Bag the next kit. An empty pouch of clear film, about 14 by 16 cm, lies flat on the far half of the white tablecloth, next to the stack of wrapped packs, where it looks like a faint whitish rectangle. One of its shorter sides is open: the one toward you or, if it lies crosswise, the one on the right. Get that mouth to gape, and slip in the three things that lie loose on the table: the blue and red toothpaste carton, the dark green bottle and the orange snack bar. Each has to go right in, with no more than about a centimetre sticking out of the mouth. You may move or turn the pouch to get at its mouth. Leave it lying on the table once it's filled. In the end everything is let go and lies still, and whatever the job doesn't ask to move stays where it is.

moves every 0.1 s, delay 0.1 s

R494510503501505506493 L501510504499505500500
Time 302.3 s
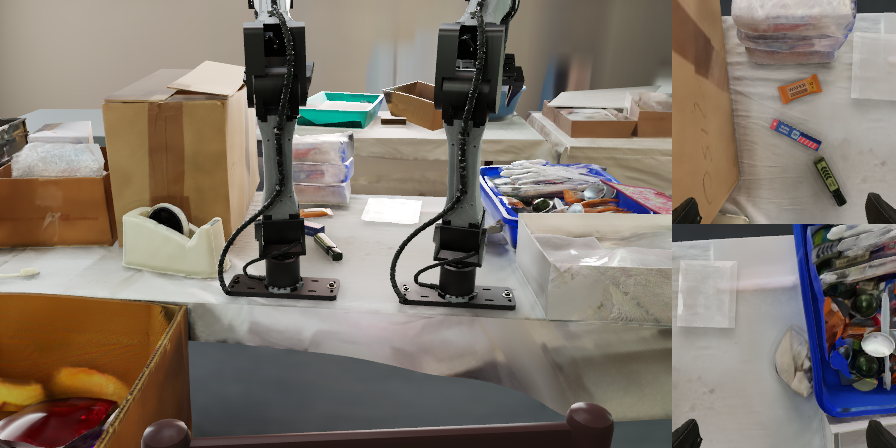C521 R573556561504588547599502487093 L472554572505589545599500490093

R487521507502510512493 L501521509499510501500
R479533511503516519487 L503534514498517501495
R473535515506521524490 L504540518499522501495
R471533519509524527486 L504541522501526501495
R471532522510526528491 L505541525501528501500
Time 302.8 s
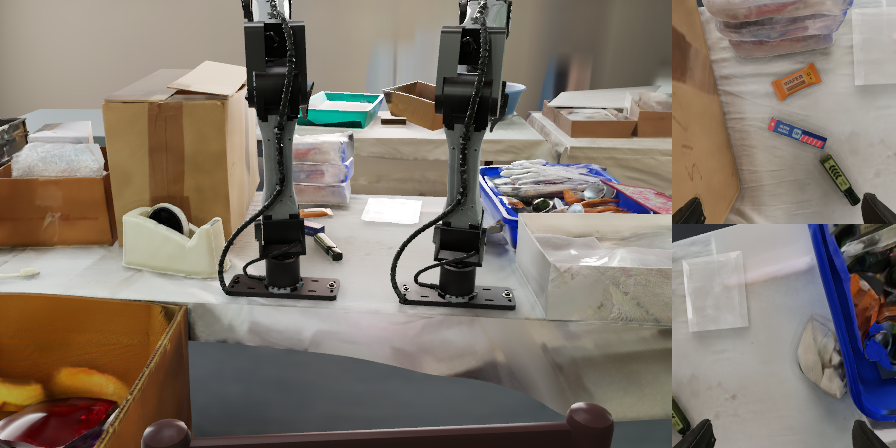C521 R567569562496590544595517473076 L473566575510591540597500476088

R471530524511527529486 L505541526502529501500
R471529526511527529490 L506541526502529500500
R471529526512527530485 L506542524502529500494
R472527528512528530490 L506541523502529500494
R472526528512528530486 L506542523502529500494
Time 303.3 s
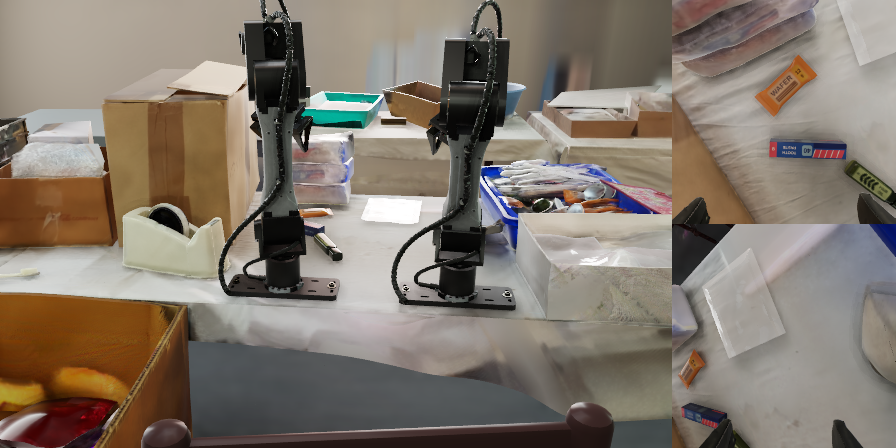C521 R556588567484584552571546447054 L474585583520593531585500447083

R472524530512528530491 L506542522502529499500
R473524530513528530486 L506543521501529499500
R474523530513528530490 L506544520501528499500
R475523531513528530486 L506544519500528499495
R475523533513529530490 L507544518500528499495
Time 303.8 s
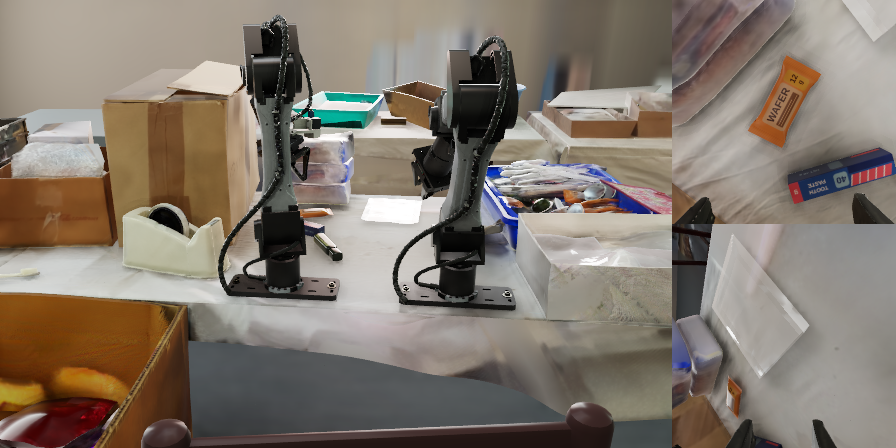C521 R545606573476574563533567434032 L475603592527594521563500422078

R479520532513528527488 L507539516500526499495
R483514532513527525493 L507530517502524498500
R492497529513520518500 L506513514503517498500
R499486524512514512500 L506502509503511497500
R503480518511509506500 L507496504502507497500
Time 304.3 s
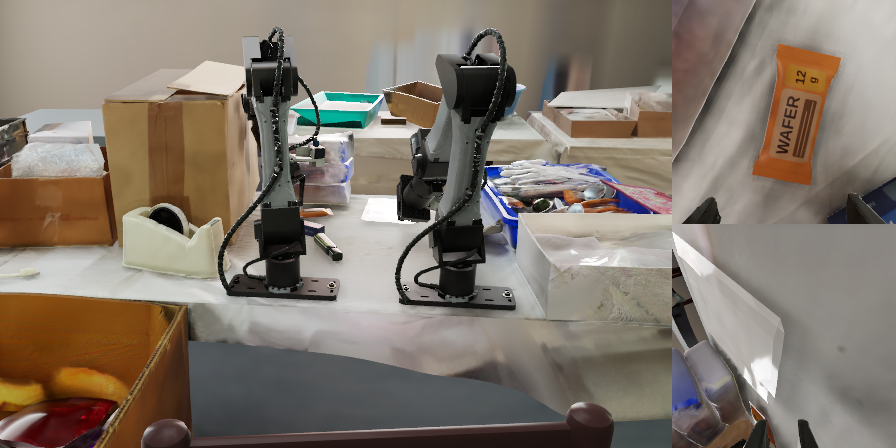C521 R536619578475564572496574433018 L475619597530595513542499409072

R503486511507506503500 L508496502501505496500
R503492506504504501500 L508496501500504496500
R503495504503503500500 L508496501500503496500
R503496503503502500500 L507498499499502496500
R502498501 L505501496498501497500
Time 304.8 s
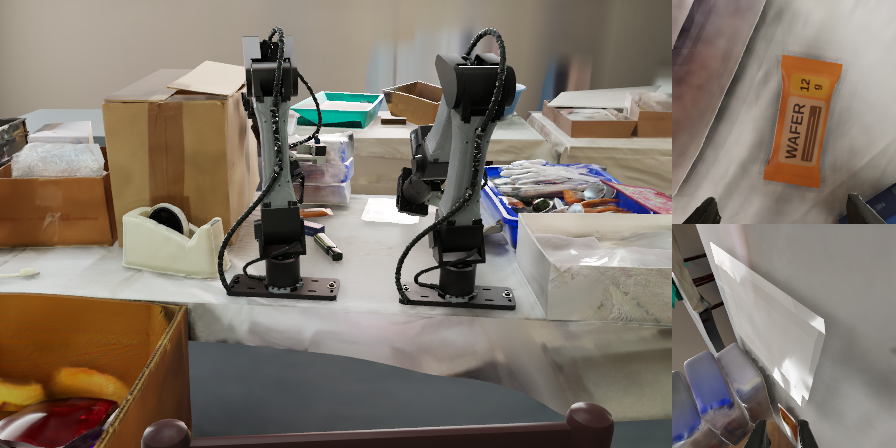C521 R537615582477558578489578439018 L476617599531594514538502407072

L503502496
L501501497
hold
hold
hold
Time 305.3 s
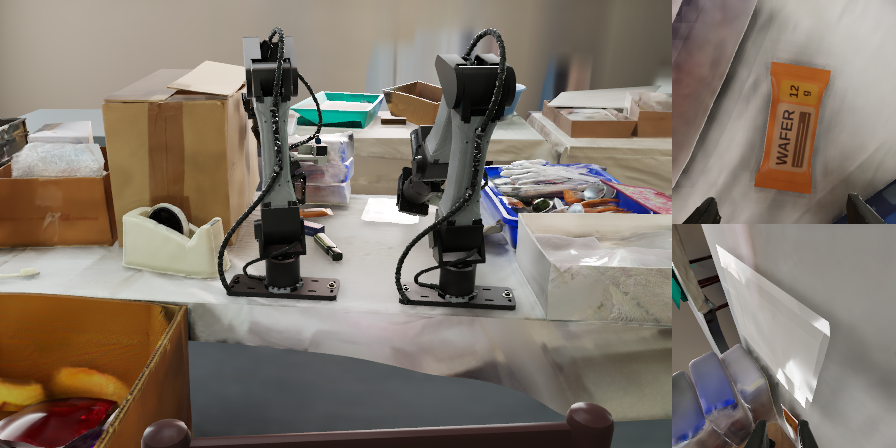C521 R537615582478557579488579440018 L477618598534593512537499407072

hold
R501509502499500498500 L502509498
R502518503499500496500 L505517496
R503528505498500495500 L507525494
R504534505498500493500 L508528493
R503525509500499495500 L504524497
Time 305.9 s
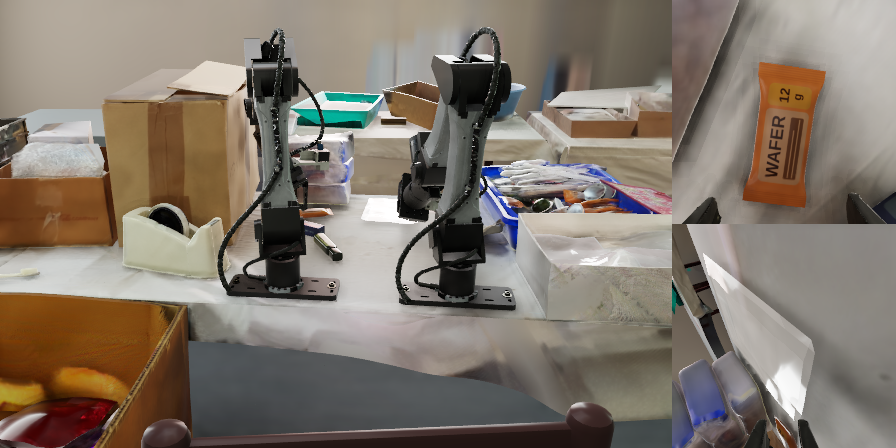C521 R538620583480559578489578438018 L479622597534593511536498407072

R503514512503499497500 L501520501
R502503516504499500500 L499514501501499501495
R501500517503499502500 L499509500500499501495
R502501517502499503500 L500507499500499501491
R500501516501498504500 L500506497499499500491
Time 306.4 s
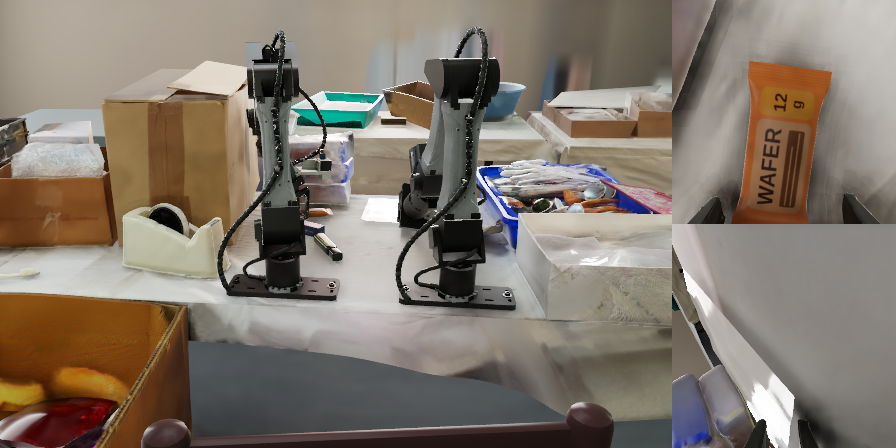C521 R539625586481558579490579439018 L480626597534593512535500406066

R498501512500497503500 L500506497499499500491
R497501507500497502500 L500506496499499500491
R497502504499498502500 L500506496499499500491
R497503503 L500504497499499500491
R497503503 L499501500499499500491
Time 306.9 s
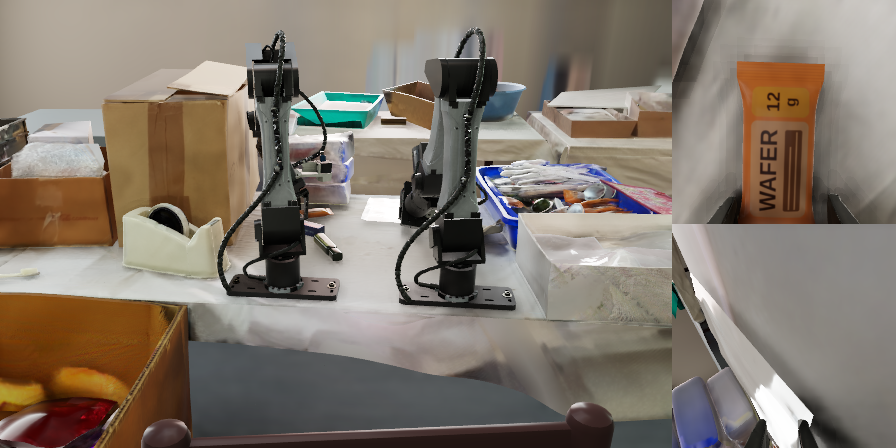C521 R540625589480557580488580441018 L480628596534593512535499406049

R498503503 L499500501500499501491
R498502503 L499500501500499501491
R499502501 L499499501500499501491
R499503500 L499499500500500501491
R500503499 L499499500500500501491
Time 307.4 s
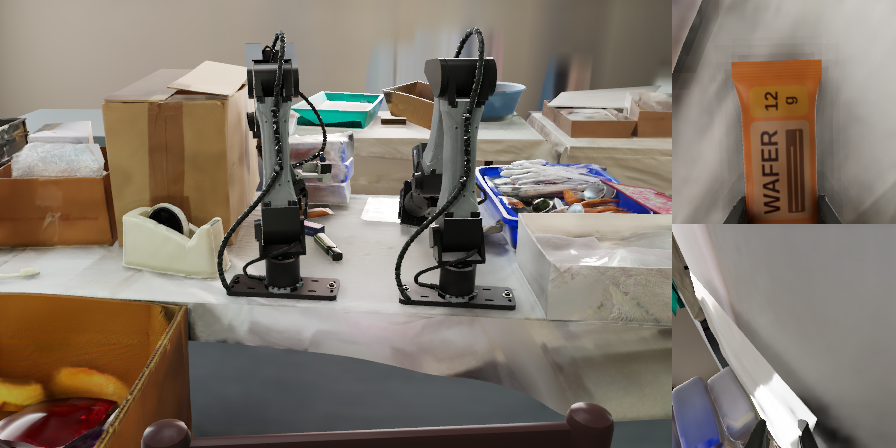C521 R539625590479556580488580441018 L480628596534593512536499407037

R500503499 L499499500500500501495
R501503498 L499499500500500501495
R501503498 L499499500500500501495
R501503498 L499499500500500501506
R500503498
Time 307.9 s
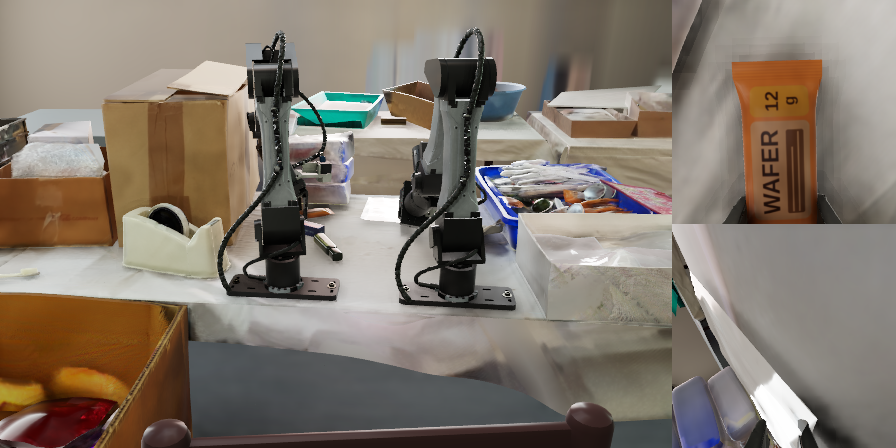C521 R539625590478556580488580441018 L480628596534593512536499407037

R500503498
R500502498
R500502498
R500502498
R500502498
R500502498
R500502498
R500502498
R500502498
R500502498
R500501499 L500489500
R500499500 L500479499
L509473491501490499500
R501499501 L519469485502480499500
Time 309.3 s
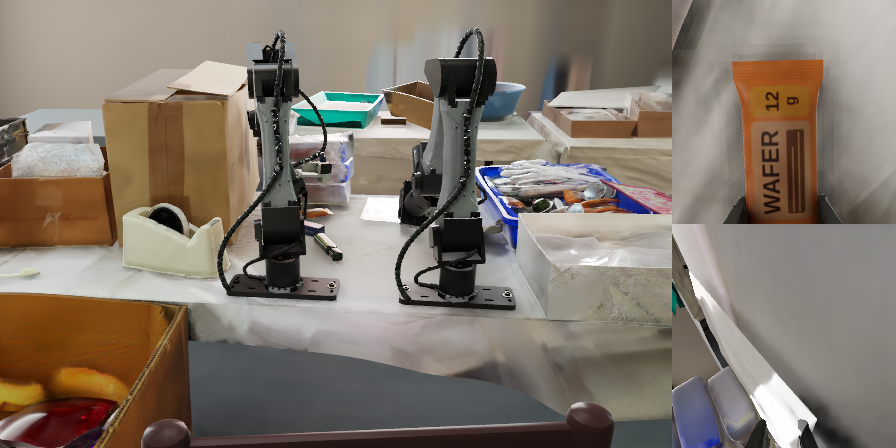C521 R539625590478557579488579440018 L479627595532594510537497407037

R501499502 L530471477503471498500
R501499502 L535478475503466498500
R500499502500500499495 L536488477502464497500
R501499501501500499495 L536494480502464497500
R501498502501500499492 L537499485503468496500
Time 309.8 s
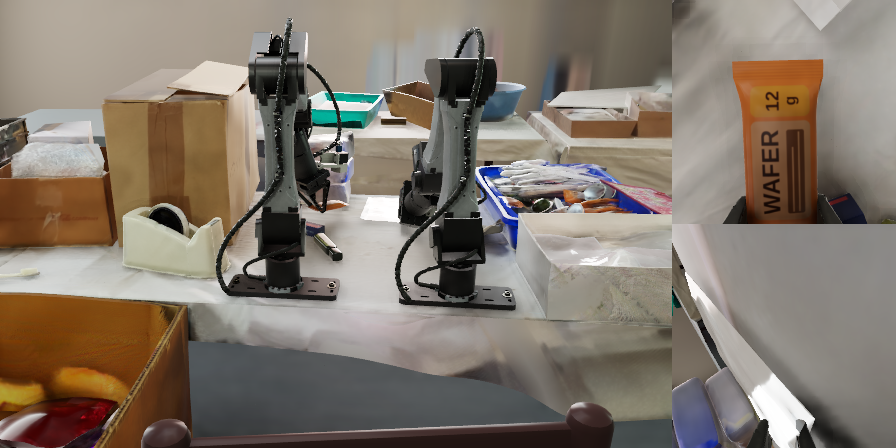C521 R539625590478558579488578439015 L491619581525595518563498423037

R501497503502500499494 L537502487503472496500
R501490504506500499495 L537505489504476496500
R501483505510500498495 L537506490504478495500
R501482505517500497495 L534505492504481495500
R502483504522500496500 L530503495505482495500
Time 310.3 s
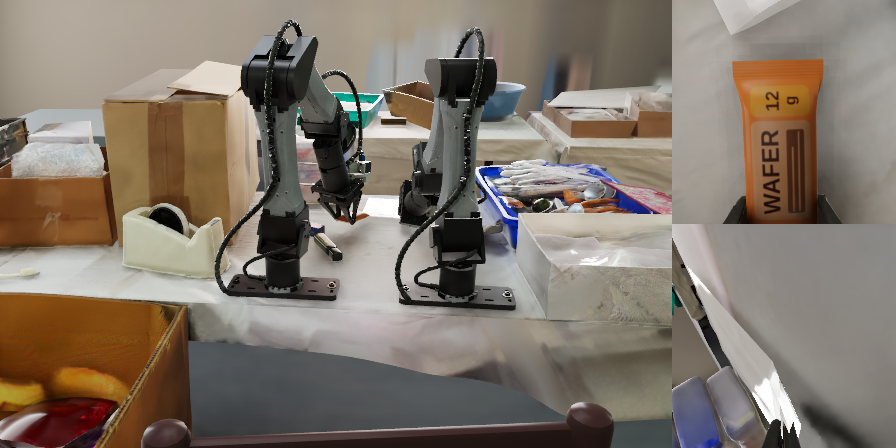C521 R539625590478556580488579440003 L507622570519596522581497441037

R502482506527500496500 L519499502505486495500
R502478510530501495500 L510497507505490496500
R502477510524501496500 L504495509505493496500
R501476508518501497506 L502495509505496497500
R501481505511501498500 L503495508505498497500
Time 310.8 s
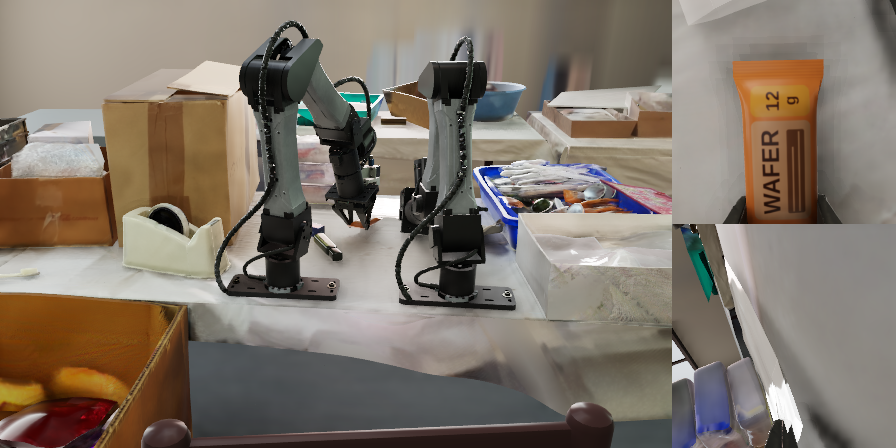C521 R540624590479539589492590458001 L512624567518595524587497451037

R501483505510501498500 L503496507504499497500
R501484505509501498500 L503496505504500497500
R500485504508501499500 L502498503502500498500
R500486504507501499500 L501499501
R500488504506500499500
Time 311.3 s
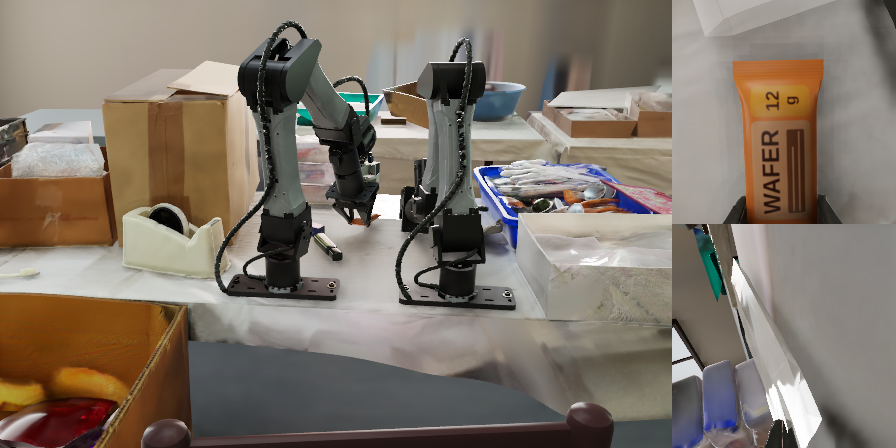C521 R540622591480536591493592462001 L513623569519594528588497452037

R500491503504500500500
R500495501
R500498500
hold
hold
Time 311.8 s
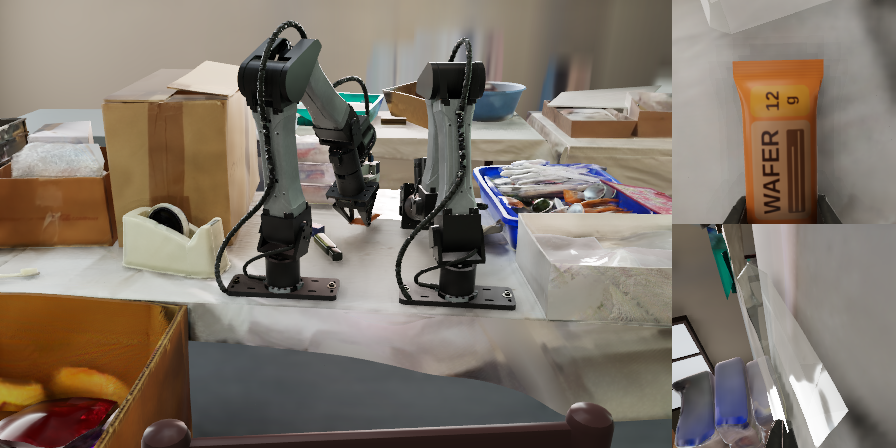C521 R540620591481531593493594467001 L513622569519594529588497452037

hold
L505502505499499502500
L511505511499498504500
L514504518499498504500
L515503523499498502500
L514500526498499499500
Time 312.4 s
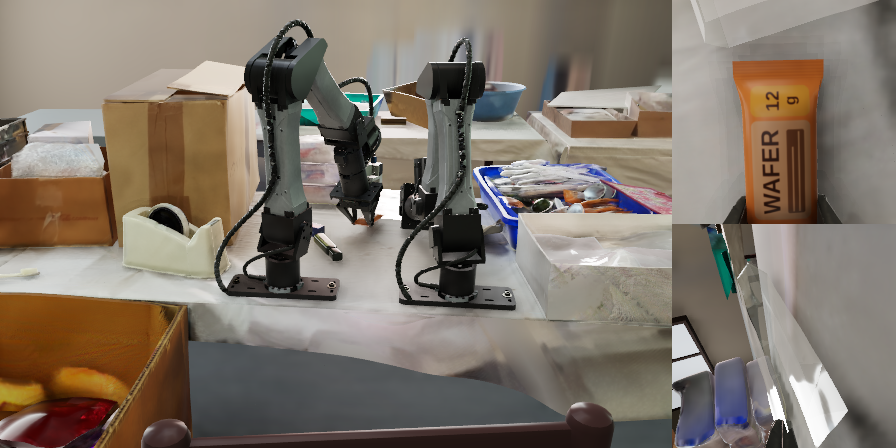C521 R540620591481532593493594467001 L515624572518595527588497453037

L515500527497499496500
L519501524494500492500
L521502521491500488500
L524502517488501485500
L527502515487502483500
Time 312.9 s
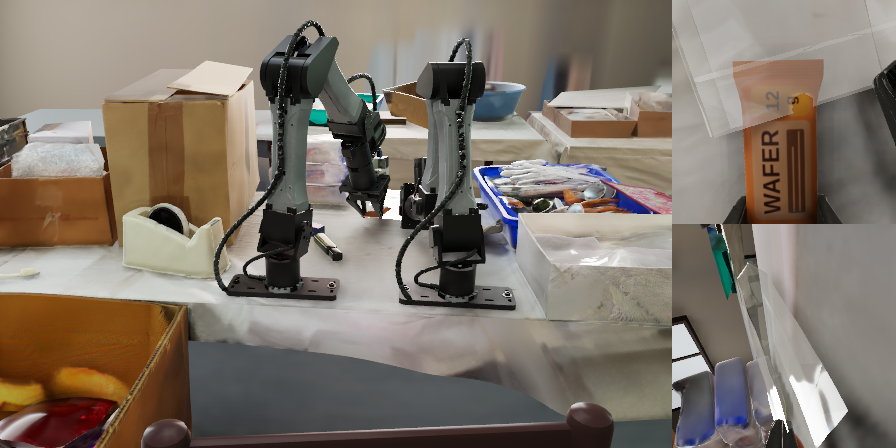C521 R540620591481531593493594467001 L521623583524594525589489455037

L527502512488502483500
L527502509488502483500
L520502504491502488514
L514501501494502492511
L509501498496502496506
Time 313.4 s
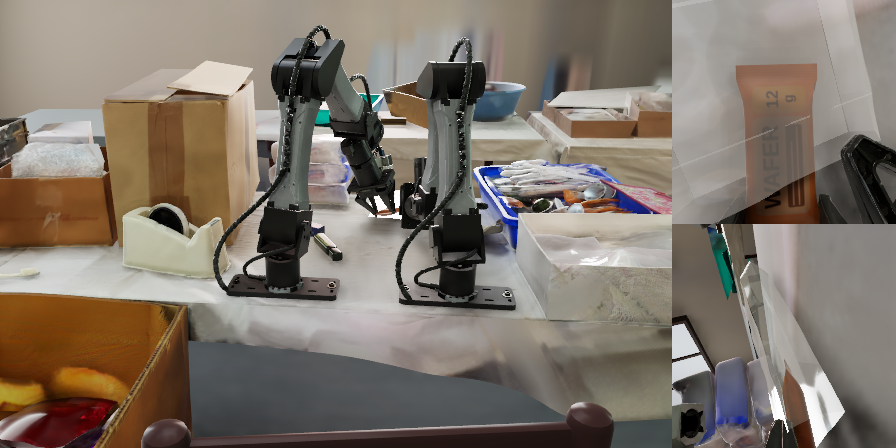C521 R540620591481532593493594467001 L528624588539591514585470457045

L506502499497501497500
L505502499497501498500
L505503499497501499500
L503503500
L502503499
